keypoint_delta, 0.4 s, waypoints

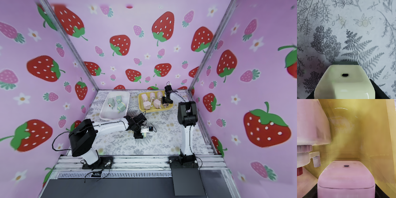R 188 748 576, 1 92 39, 100 0 -2, 56. L -55 754 245, 30 95 -3, 0 -3 -100, 62. Camera 801, 0 77 64, 100 0 0

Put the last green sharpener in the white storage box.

R496502494490503497514501498 L498488498499500543499499449
